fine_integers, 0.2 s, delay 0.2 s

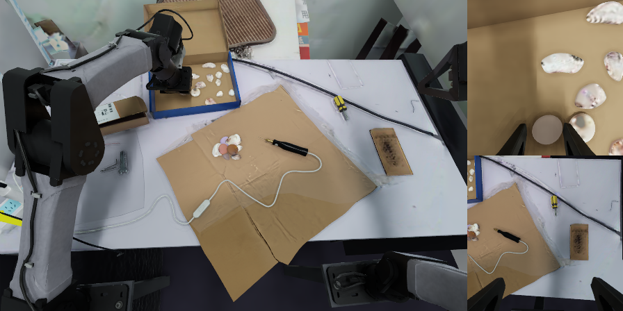R 276 -351 316, 47 2 -88, 1 -100 -2, 92. L 554 113 18, 38 -14 -92, -16 -98 9, 40. Camera 61 7 564, 42 -6 -90, -7 -100 3
27614,-35054,31619,-30311,-122,-7557,9200,55409,11302,1845,29576,-2197,5963,3971

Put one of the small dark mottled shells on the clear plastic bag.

27608,-35051,31626,-30309,-125,-7559,9200,55739,11372,2157,29504,-2166,6159,3852
